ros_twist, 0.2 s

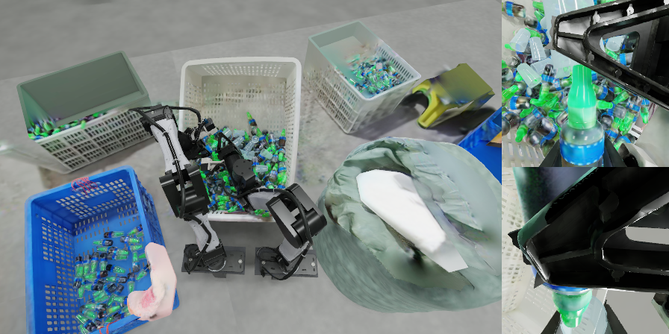R 375 118 553, 90 41 12, -25 30 92, 29. L 338 179 522, 22 -57 -79, -88 -47 9, 31. Camera -173 14 1304, 50 0 -87, 4 -100 2

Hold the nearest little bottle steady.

right_twist: {linear: {x: -0.023, y: 0.037, z: -0.019}, angular: {x: 0.06, y: -0.11, z: -0.41}}
right_gripper: {position: 0.000}
left_twist: {linear: {x: -0.003, y: 0.003, z: -0.002}, angular: {x: 0.02, y: 0.00, z: 0.00}}
left_gripper: {position: 0.000}
